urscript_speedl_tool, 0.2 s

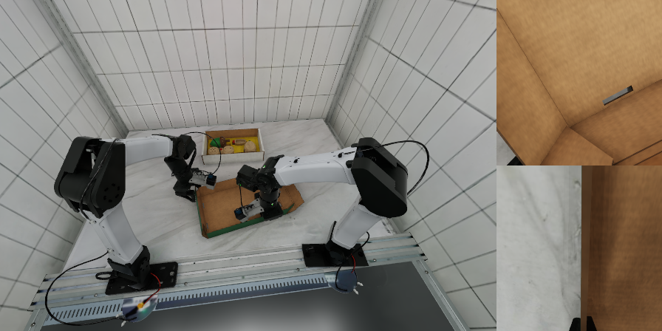R 69 640 320, 4 100 -2, -31 3 95, 2. L -206 637 416, 22 97 -10, -17 -7 -98, 62. Camera 675, 0 75 66, 100 0 0

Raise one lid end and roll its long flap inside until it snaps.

speedl(in_tool([0.000, -0.001, -0.002, 0.00, 0.00, 0.02]), a=5) # right
rq_move(255) # right
speedl(in_tool([-0.002, 0.000, 0.002, 0.00, 0.00, 0.00]), a=5) # left
rq_move(84) # left
